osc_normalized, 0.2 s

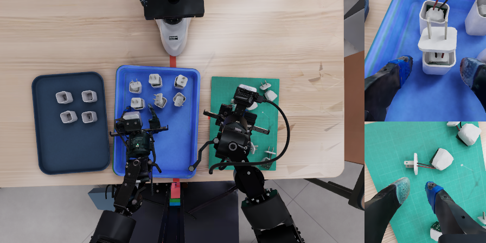R 308 -180 77, 37 -30 -88, -34 -93 17, 22. L 329 104 23, 85 6 -52, 8 -100 2, 56. Camera 298 -14 724, -3 -2 -100, -4 -100 2

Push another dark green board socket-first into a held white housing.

[0.000, 0.000, 0.000, 0.000, 0.000, 0.000, 0.57, -0.034, -0.005, 0.055, 0.002, -0.004, -0.001, -0.19]
